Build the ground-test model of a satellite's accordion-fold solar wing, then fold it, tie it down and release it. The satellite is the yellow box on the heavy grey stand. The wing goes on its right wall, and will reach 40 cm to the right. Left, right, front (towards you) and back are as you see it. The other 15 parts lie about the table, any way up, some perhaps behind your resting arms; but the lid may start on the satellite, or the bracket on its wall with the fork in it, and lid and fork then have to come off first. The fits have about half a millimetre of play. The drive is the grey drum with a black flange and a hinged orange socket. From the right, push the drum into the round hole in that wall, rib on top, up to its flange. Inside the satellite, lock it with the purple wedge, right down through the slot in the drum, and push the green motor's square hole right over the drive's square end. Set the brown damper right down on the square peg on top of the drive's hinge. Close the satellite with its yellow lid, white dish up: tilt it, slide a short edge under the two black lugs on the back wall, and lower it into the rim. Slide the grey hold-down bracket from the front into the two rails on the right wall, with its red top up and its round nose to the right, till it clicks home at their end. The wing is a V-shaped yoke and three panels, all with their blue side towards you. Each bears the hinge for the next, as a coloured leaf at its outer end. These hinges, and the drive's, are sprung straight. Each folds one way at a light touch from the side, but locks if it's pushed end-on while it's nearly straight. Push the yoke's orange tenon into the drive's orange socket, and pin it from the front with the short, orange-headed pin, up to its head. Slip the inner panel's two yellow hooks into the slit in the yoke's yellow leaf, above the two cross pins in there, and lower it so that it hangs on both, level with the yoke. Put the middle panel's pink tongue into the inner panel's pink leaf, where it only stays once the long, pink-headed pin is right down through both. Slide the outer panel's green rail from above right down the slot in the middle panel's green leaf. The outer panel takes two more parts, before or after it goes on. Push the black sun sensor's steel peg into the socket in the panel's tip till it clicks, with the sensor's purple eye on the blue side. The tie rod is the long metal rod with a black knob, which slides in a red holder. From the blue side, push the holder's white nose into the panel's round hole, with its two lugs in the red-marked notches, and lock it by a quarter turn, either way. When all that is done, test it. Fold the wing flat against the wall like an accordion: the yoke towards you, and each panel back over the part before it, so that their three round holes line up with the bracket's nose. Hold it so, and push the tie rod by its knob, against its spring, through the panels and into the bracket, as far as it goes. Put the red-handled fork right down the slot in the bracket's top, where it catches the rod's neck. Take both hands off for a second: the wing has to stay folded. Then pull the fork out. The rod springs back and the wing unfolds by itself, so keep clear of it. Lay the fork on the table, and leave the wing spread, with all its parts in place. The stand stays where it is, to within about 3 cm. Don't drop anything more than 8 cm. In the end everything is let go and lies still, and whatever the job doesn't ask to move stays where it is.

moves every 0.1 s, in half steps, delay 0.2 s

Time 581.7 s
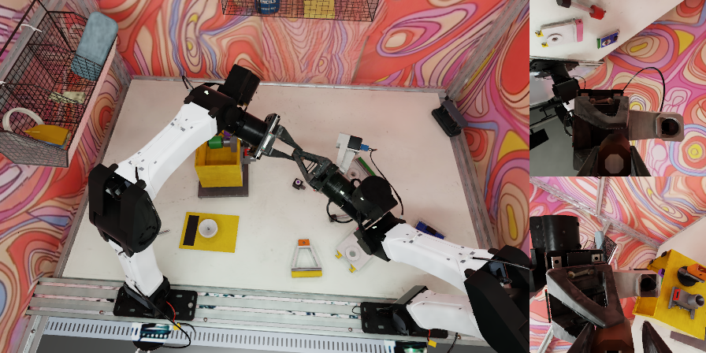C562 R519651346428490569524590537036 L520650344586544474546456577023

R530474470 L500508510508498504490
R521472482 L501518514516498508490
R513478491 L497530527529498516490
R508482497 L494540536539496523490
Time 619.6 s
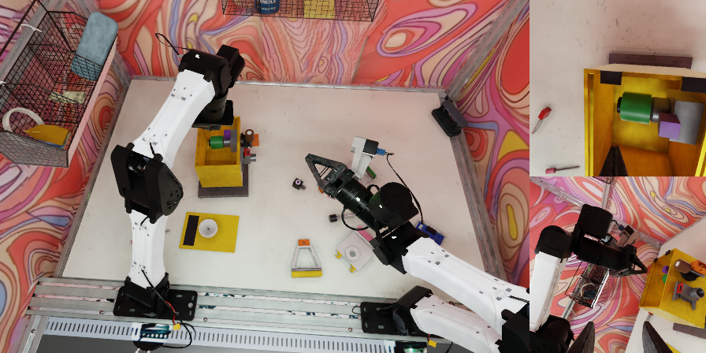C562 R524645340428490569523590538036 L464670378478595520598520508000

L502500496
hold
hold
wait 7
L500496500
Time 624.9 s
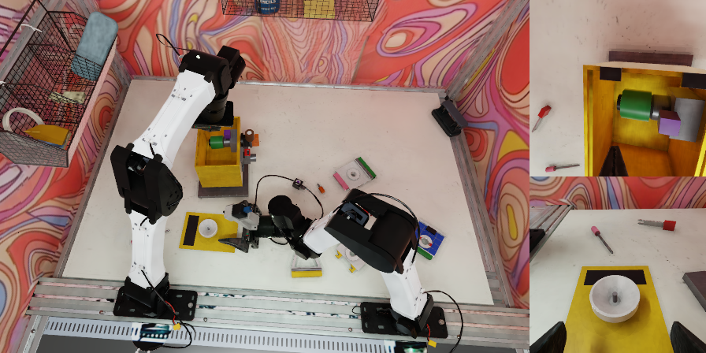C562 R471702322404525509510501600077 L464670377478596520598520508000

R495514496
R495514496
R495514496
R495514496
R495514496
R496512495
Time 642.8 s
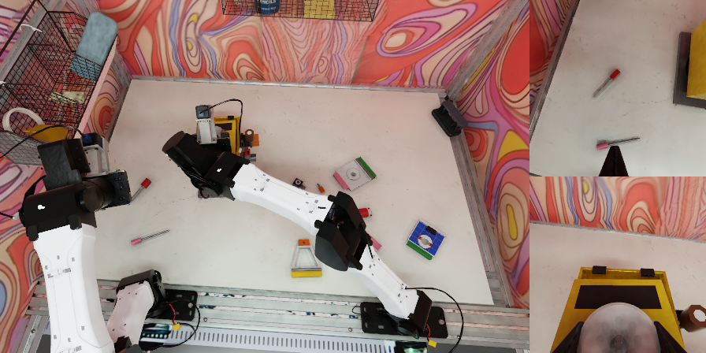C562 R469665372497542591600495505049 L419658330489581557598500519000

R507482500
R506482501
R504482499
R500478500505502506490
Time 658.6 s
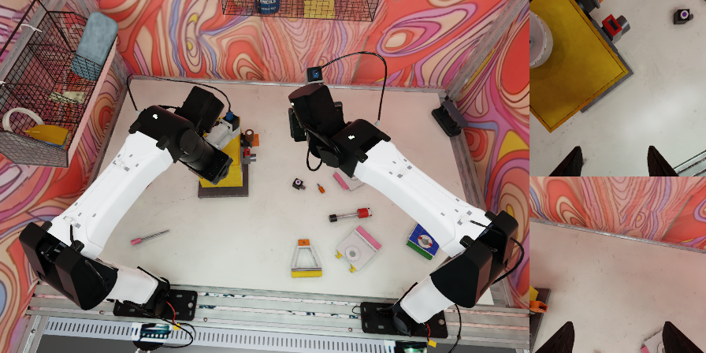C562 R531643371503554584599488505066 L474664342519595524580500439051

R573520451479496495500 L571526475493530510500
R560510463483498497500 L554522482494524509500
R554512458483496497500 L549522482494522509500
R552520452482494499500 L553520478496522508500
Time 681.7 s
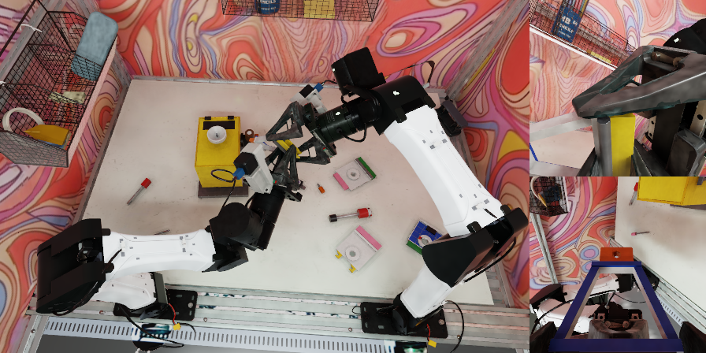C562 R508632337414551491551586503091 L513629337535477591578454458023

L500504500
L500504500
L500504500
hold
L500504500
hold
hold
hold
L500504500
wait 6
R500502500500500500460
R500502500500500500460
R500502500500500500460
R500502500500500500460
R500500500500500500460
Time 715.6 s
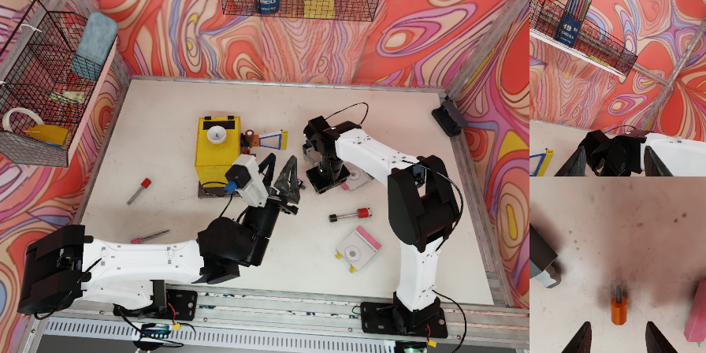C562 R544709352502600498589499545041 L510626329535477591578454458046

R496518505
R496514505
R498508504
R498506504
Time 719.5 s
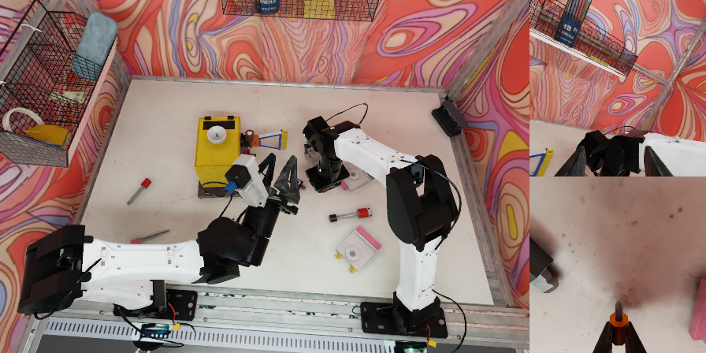C562 R544709351502600497593499537011 L510626329535477591578454458046

R498458497508558504490
R500462493507560502490
R500464490507560502490
R501466487507560502490
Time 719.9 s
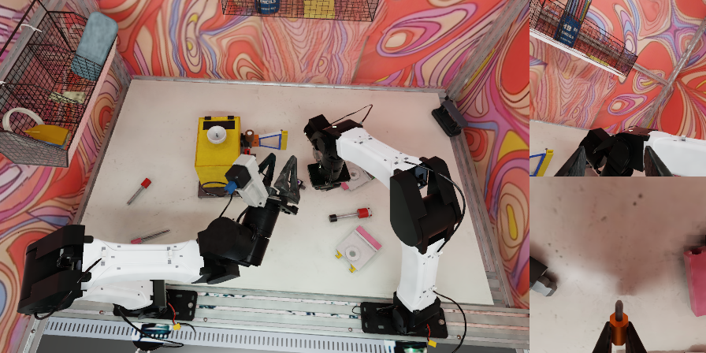C562 R544707351502600498599498512011 L510626329535477591578454458046

R502468489507560502490
R501468492507560502490
R500468493507560502490
R500468493507558502490
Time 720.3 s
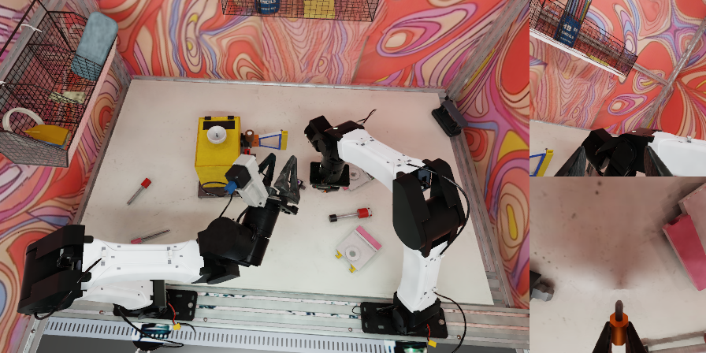C562 R544706349502600499599498486011 L510626329535477591578454458046

R500468493507556502490
R501474494507550502490
R501480494507544502490
R500492497507534502490
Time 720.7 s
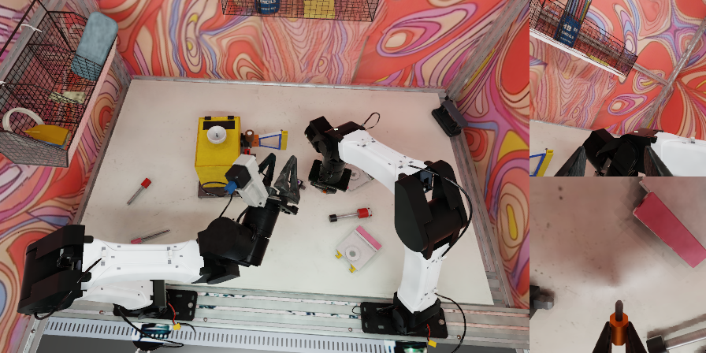C562 R545705348502600499592498461011 L510626329535477591578454458046

R498496501507524502490
R496494505510518503490
R495490506510512503490
R496492505508508501490
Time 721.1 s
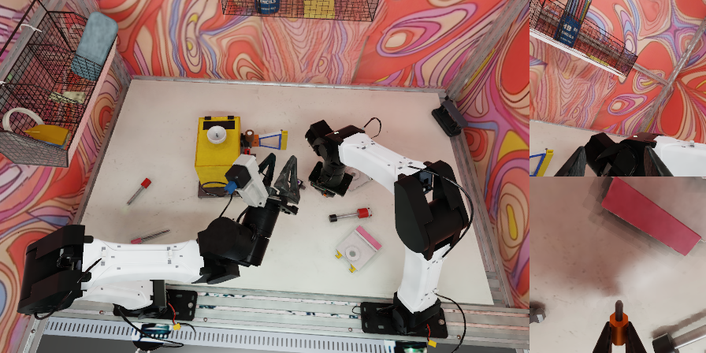C562 R545707347502600498586498448011 L510626329535477591578454458046

R495492506507506502490
R498496507507506502490
R499498506507506502490
R498494504506504501490
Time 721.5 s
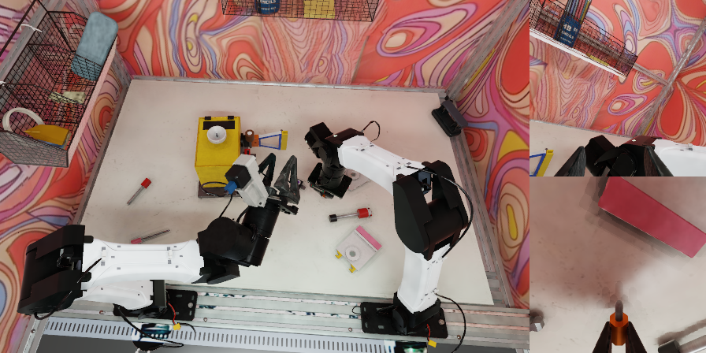C562 R545709347501600500584499446011 L510626329535477591578454458046

R499490506506504501490
R498486507506504501490
R499484506506504501490
R498484504
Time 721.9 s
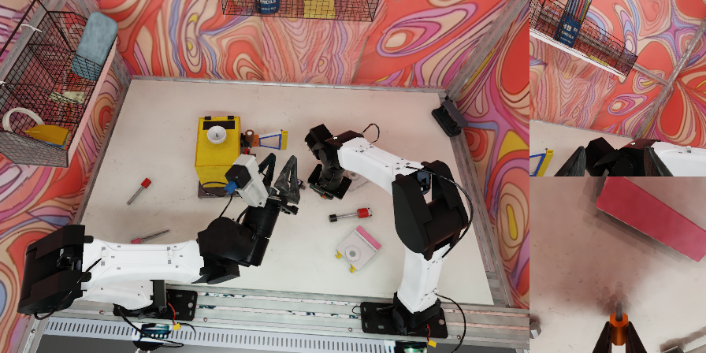C562 R545710347501600500584499446011 L510626329535477591578454458046

R500486503
R500486503
R500486503
R500484503
R500484503
R500484503
R500484503
R500484503
R500490503
R498494501
R500498503
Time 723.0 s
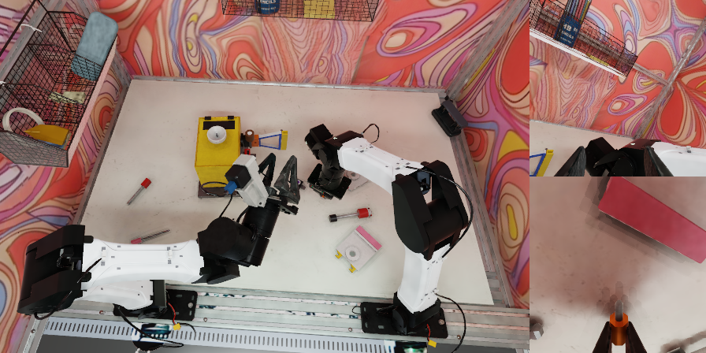C562 R545711347501600501584500445011 L510626329535477591578454458046

R500500503
R501502504
R501502504
R500504503
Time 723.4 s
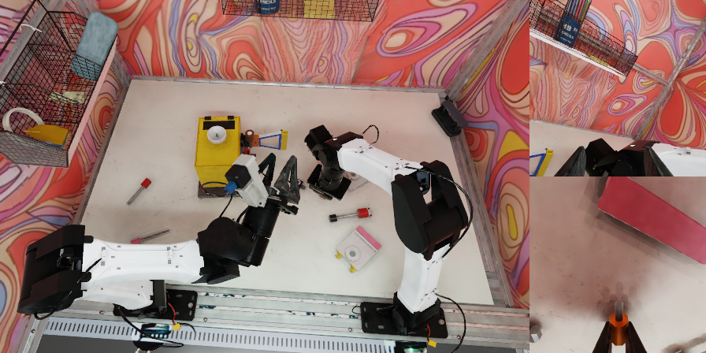C562 R544711347501600501584500445011 L510626329535477591578454458046

R500504503
R501504502
R501504502
hold
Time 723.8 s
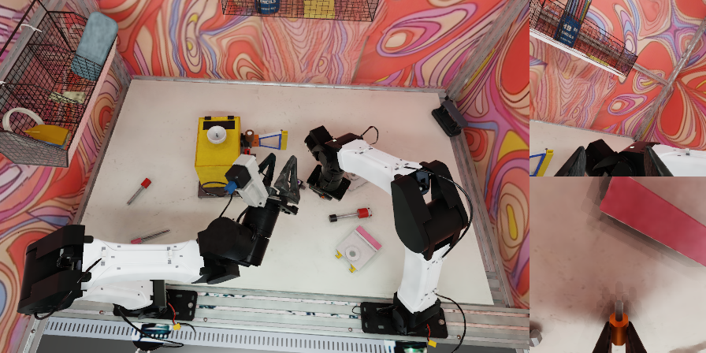C562 R544712347500600502584501445011 L510626329535477591578454458046

hold
hold
hold
R503502500500502497521
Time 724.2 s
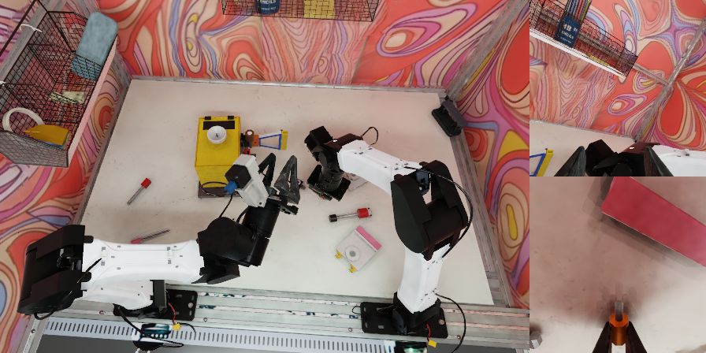C562 R544712347500600503583502445011 L510626329535477591578454458046

R503502500500502497521
R502502499500500497517
hold
hold
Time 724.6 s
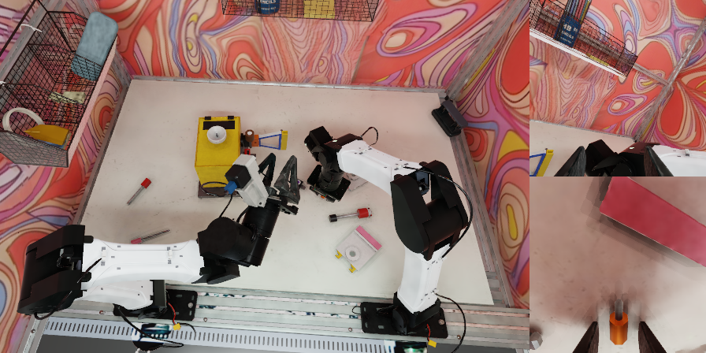C562 R544712347500600503583501444030 L510626329535477591578454458046

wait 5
R499486498
R498472497
R498448497
R496424498
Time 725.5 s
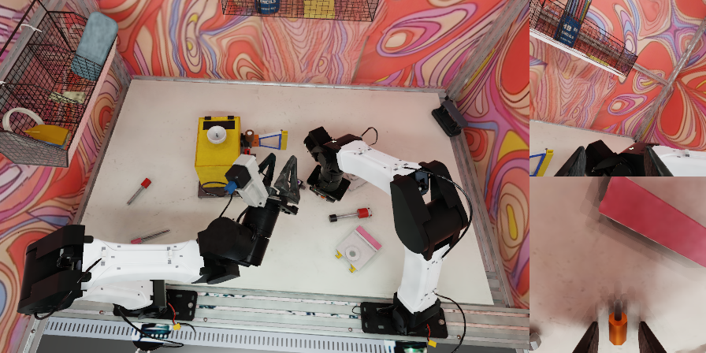C562 R544712347501600503583500444030 L510626329535477591578454458046

R495426506
R496440505
R500458500
R500468500
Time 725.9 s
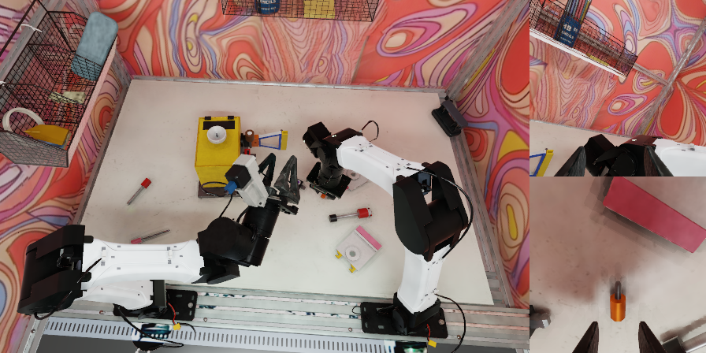C562 R544707347502600501583499445030 L510626329535477591578454458046

R497468502
R498468504505500504500
R496468505505500504500
R496468505505500504500
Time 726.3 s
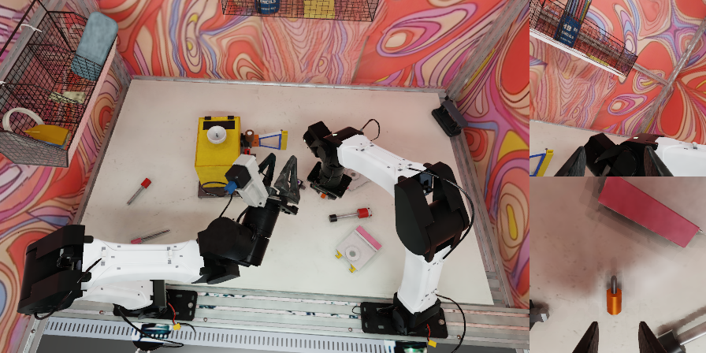C562 R544707346503600500583498445030 L510626329535477591578454458046

R498468507506500505500
R496468508506500505500
R496468508506500505500
R496468508506500505500
R496468508506500505500
R496468508508490504510
R499470508507480502510
R498476507507464500505
R498484504505454496500
R497488502505446494500
R497488502505442494500
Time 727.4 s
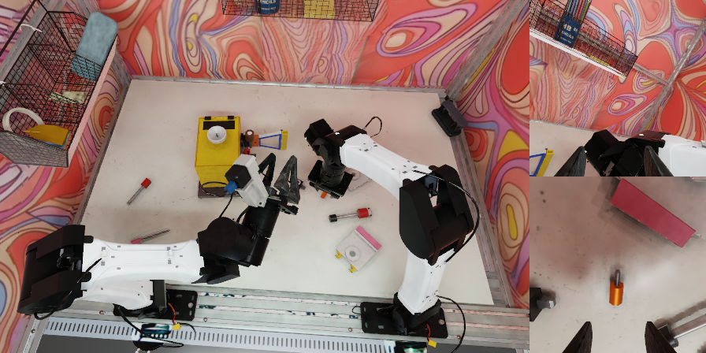C562 R544704347502600502588499452040 L510626329535477591578454458046

R498488501505440494500
R498488501505440494500
R500490500504440492500
R499494498504440492500
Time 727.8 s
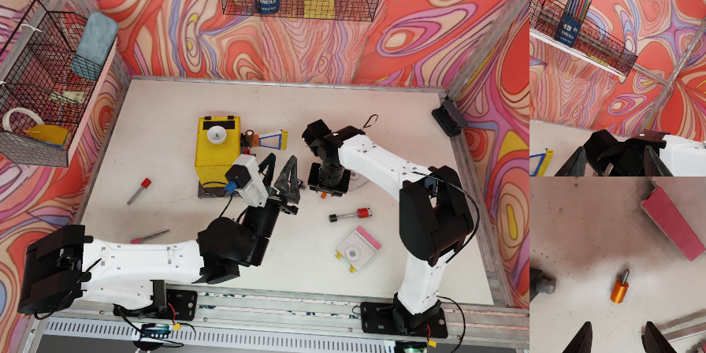C562 R544703347504600504597497475040 L510626329535477591578454458046

R499496498503440490500
R500496497503440490500
R499496498503438490500
R500496497503438490500
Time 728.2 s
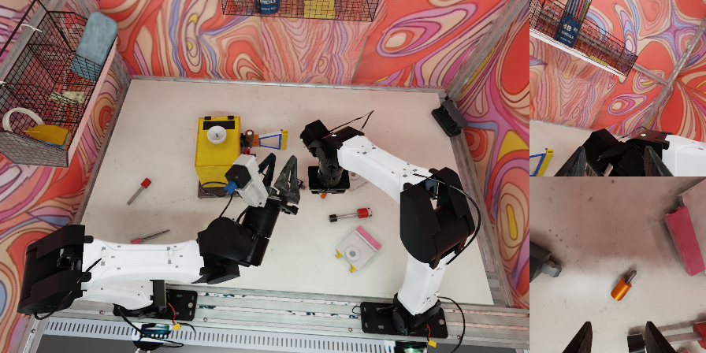C562 R544702347506600506600494502040 L510626329535477591578454458046

R499496498503438490500
R499498498503440490500
R497498500503440490500
R497498500501440492500
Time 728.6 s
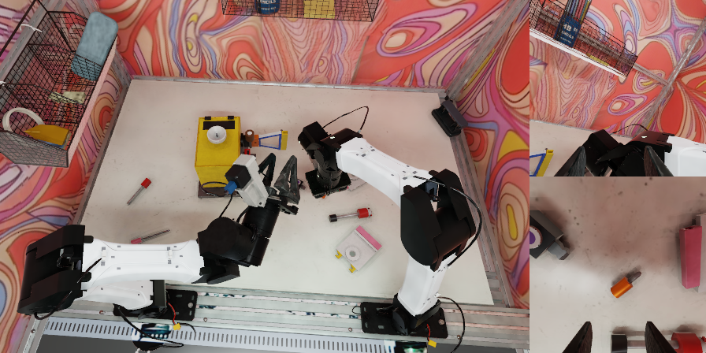C562 R544702346509599508595489529040 L510626329535477591578454458046

R497496500501440492500
R497496500501440492500
R496496498502440489500
R496496498502438489500
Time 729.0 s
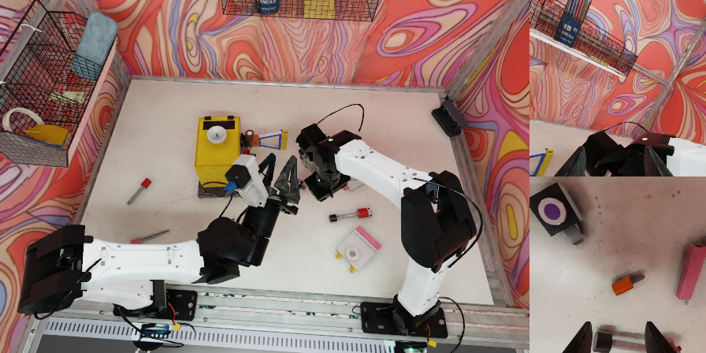C562 R543701346511599510583486553040 L510626329535477591578454458046

R496498498500440490500
R499498498500440490500
R497496500499440488500
R496496498499440488500
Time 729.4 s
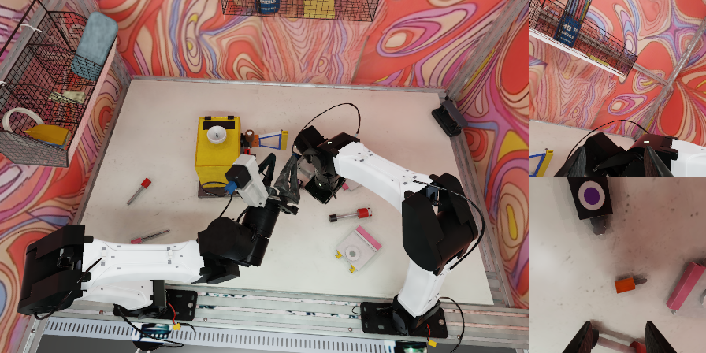C562 R543701346513598513565482574040 L510626329535477591578454458046

R494496499499440488500
R496496498499440488500
R498496497499440488500
R498498497498440487500
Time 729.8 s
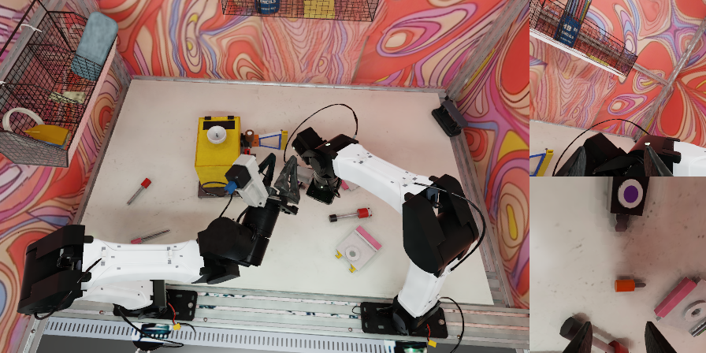C562 R543700345515598515542480589040 L510626329535477591578454458046

R496498498498440487500
R496498498498440487500
R495498496498440487500
R496498495498440487500
